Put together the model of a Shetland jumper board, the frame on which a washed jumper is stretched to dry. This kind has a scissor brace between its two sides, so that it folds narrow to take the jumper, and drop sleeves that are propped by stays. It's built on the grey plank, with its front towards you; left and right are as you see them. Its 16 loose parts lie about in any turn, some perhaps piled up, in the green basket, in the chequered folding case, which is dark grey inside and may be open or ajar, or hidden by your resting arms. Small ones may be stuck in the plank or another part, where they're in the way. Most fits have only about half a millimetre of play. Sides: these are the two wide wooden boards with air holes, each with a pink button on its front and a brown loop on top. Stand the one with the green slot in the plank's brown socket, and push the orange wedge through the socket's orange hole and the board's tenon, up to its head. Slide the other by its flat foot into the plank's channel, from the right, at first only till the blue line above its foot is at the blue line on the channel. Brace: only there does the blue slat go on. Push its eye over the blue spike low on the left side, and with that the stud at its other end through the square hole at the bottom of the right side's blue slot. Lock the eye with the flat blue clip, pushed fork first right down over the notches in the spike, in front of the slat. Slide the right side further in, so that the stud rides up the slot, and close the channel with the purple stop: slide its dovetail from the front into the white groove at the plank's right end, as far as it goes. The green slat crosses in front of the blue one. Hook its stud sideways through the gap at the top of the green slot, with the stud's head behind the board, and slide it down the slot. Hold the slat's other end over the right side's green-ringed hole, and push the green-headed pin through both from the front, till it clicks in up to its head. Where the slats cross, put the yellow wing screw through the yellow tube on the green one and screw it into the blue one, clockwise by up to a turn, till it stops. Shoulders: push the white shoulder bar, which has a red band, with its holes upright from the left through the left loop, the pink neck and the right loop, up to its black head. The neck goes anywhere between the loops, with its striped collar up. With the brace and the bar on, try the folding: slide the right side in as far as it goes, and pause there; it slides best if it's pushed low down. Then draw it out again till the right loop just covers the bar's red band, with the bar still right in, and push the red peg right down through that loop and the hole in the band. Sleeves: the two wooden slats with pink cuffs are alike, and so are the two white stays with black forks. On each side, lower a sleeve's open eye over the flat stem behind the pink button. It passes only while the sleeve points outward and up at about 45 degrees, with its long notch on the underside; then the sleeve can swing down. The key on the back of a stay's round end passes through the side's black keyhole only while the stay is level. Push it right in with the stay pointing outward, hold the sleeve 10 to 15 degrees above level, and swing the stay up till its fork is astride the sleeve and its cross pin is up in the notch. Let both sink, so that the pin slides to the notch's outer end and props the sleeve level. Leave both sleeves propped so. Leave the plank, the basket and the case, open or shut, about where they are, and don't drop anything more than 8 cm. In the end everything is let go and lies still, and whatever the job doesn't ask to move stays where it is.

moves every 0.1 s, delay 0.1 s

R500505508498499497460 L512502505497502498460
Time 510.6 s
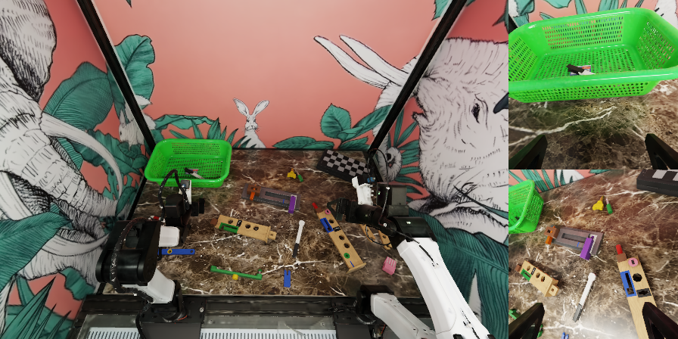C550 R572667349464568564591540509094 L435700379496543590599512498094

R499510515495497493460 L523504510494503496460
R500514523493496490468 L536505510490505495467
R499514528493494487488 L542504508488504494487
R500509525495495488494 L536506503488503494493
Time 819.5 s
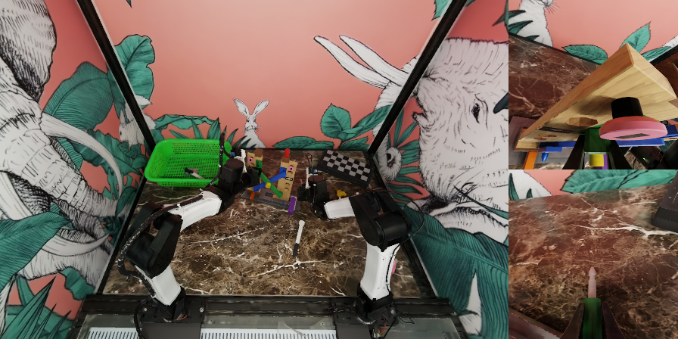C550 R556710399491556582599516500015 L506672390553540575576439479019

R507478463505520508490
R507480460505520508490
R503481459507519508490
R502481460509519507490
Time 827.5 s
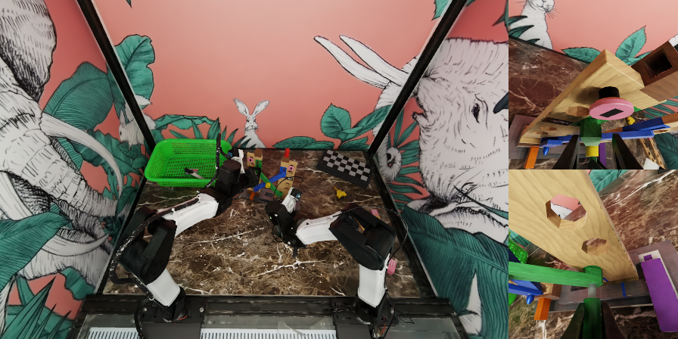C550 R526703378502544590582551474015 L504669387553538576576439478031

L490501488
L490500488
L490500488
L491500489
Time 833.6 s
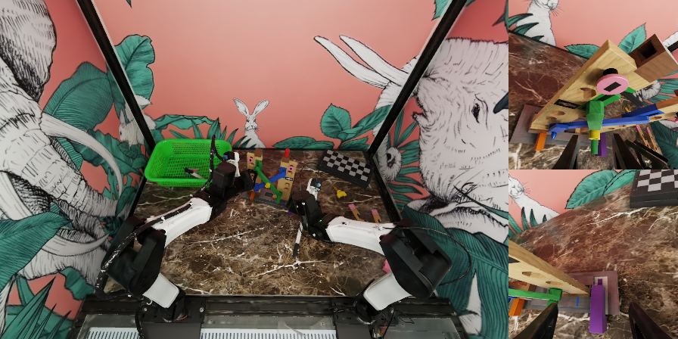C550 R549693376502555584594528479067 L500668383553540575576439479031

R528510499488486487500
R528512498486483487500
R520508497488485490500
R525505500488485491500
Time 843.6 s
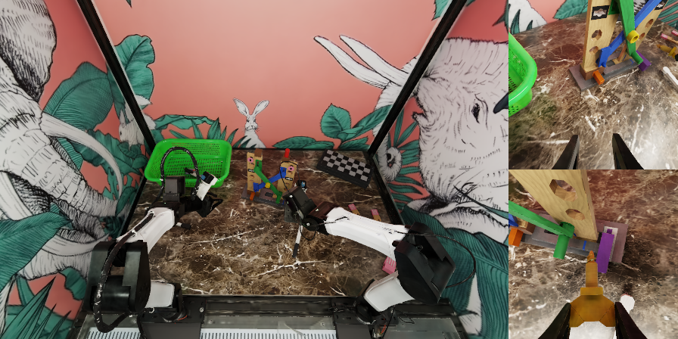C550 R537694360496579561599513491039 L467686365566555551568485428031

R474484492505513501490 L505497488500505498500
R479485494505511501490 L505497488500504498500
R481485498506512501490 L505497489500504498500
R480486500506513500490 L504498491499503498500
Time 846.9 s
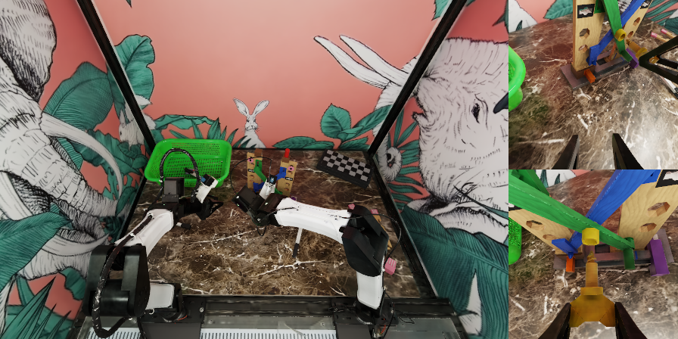C550 R509687367510569572594518470039 L468685362569554548565483426031

R499501501
R500501503502500500490
R499502504
R499502505503500500490
R500503505
R501503505
R502503505
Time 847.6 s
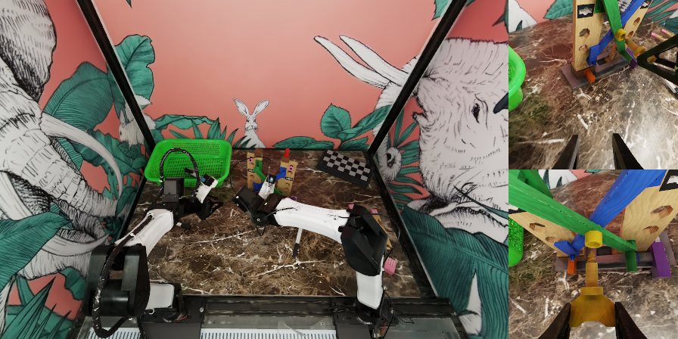C550 R509687368510568573594518470039 L468685362569554548565483426032

R502503504
R502504504
R501503503
R501503504
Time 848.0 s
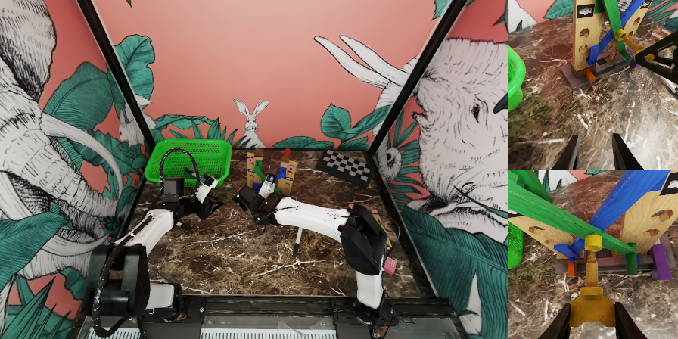C550 R509687369510567573594518470039 L468685362569554548565483426032

R501502504
R501502504
R501501504
R500501504
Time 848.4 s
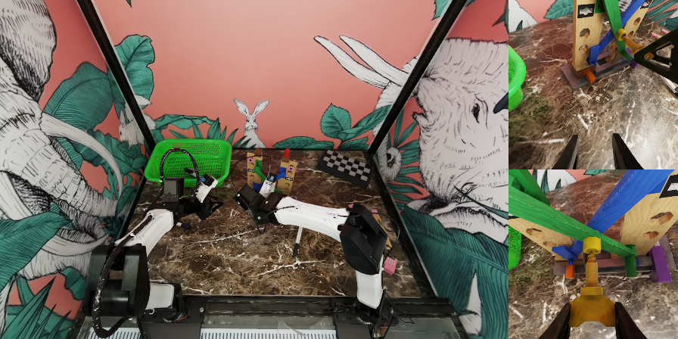C550 R510687370511567573594517470039 L468685362569554548565483426032

R500501504
R499501504
R499501503
R498501502
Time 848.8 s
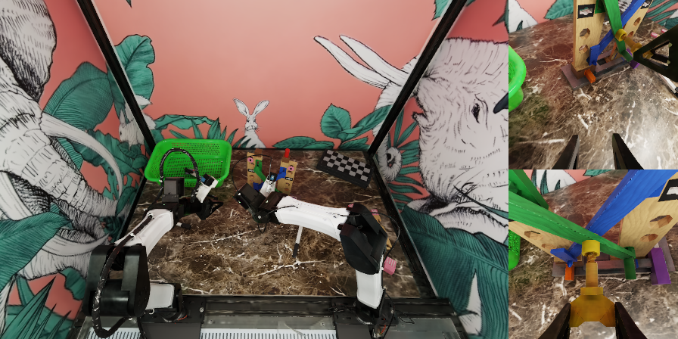C550 R510688371511567573594517470039 L468685362569554548565483426032

R498501502
R498501502
R498501501
hold
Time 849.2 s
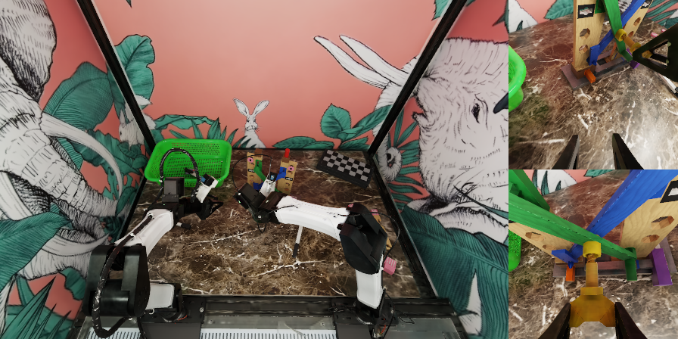C550 R510687371511567574594518470039 L468685362569554548565483426032

R499502499
R500502499
R500502499
R500502499
R500502499
R500502499
R501502499
R501502499
R501501499
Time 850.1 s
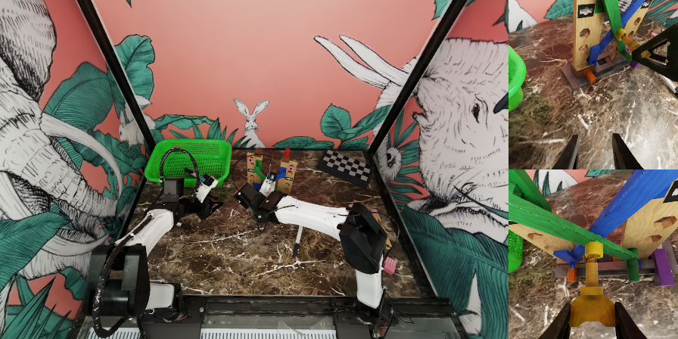C550 R510687371510567574594519470039 L468685362569554548565483426032

R501500500
R501500500
R501500499
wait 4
R499500498
R498500497
R499500498
R500500500
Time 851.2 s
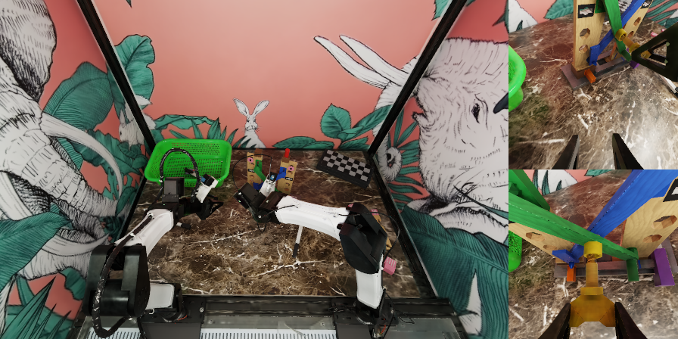C550 R510688371510567573594518470039 L468685362569554548565483426032

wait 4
R500500501
R501500503
R502500504
R501500505
R501500506
R501499506
R500499505
R499499504
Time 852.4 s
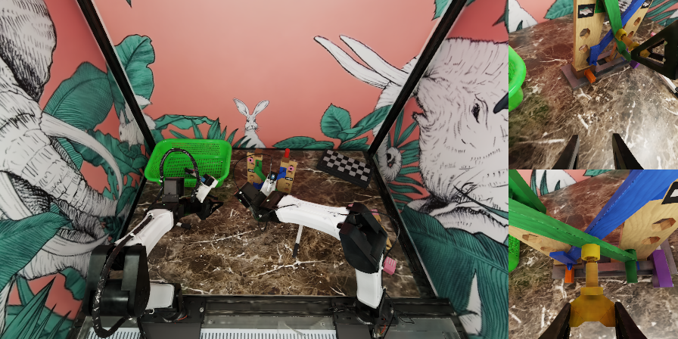C550 R511688372511567573594518470039 L468685362569554548565483426032

R499499504
R499499504
R499499504
R499499503
R499499502
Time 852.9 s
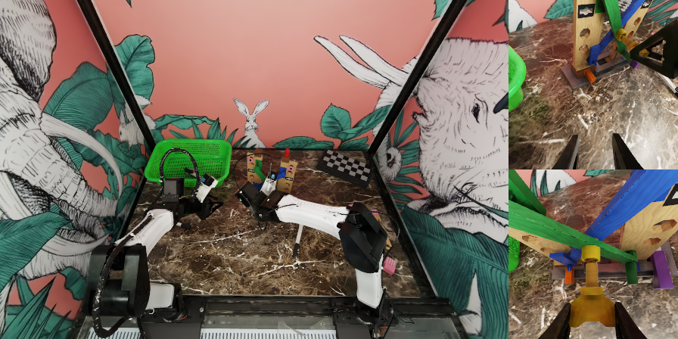C550 R511688372511567573594518470039 L468685362569554548565483426032

R499499501
R499498501
R499498501
R499498501
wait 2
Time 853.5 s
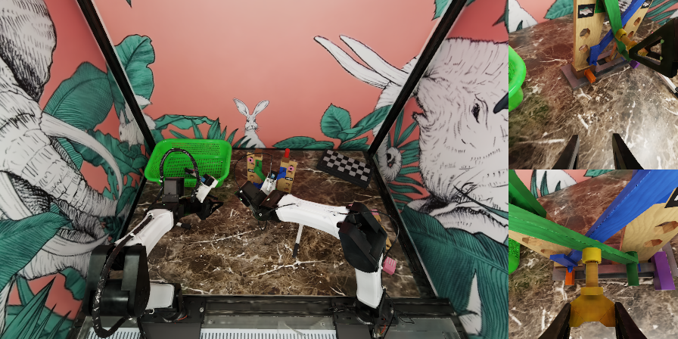C550 R511688373510567573594518470039 L468685362569554548565483426032

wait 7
R501499501501500500490
R501499502
R502499503
R502499504
R502499506
R502499506
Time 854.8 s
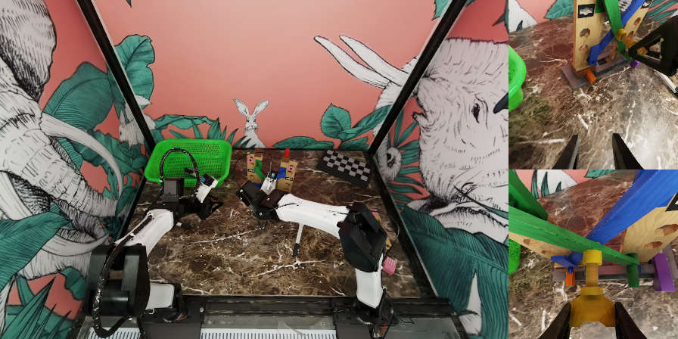C550 R511688374510567573594518470039 L468685362569554548565483426032

R501500505
R500500503
R499500502
hold
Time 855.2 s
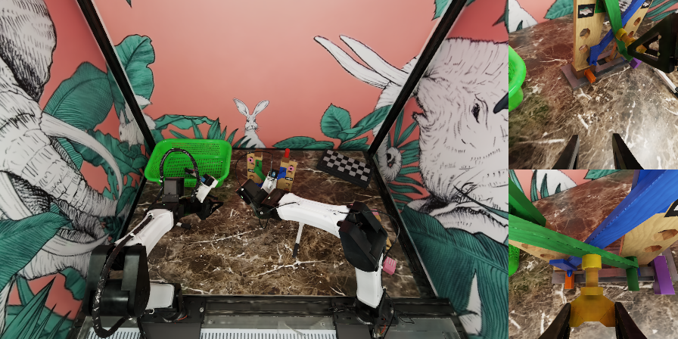C550 R511688374510567574594518470039 L468685362569554548565483426032

hold
hold
hold
hold
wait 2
